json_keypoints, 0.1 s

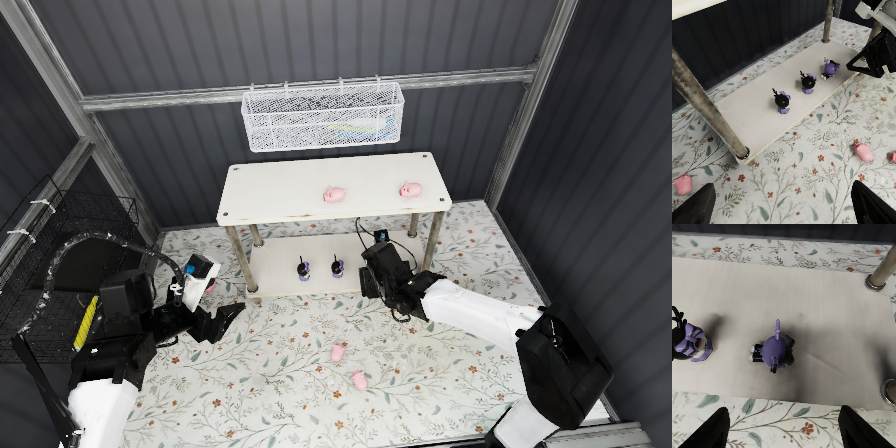R 389 -124 149, 75 2 -67, 6 -100 4, 71. L 283 213 278, 66 -58 -48, -69 -73 -6, 85. Camera -120 10 874, 69 -4 -72, -10 -99 -4
{"right": {"points": [299.8, -126.2, 228.8, 386.7, -78.6, 147.2, 391.8, -169.5, 150.5]}, "left": {"points": [203.7, 282.5, 335.5, 247.0, 174.7, 275.0, 318.8, 250.9, 281.7]}}

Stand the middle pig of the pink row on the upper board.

{"right": {"points": [252.9, -181.3, 245.7, 331.2, -122.0, 162.9, 348.0, -212.0, 165.0]}, "left": {"points": [231.0, 253.8, 284.6, 238.7, 138.4, 223.4, 331.0, 186.1, 234.2]}}
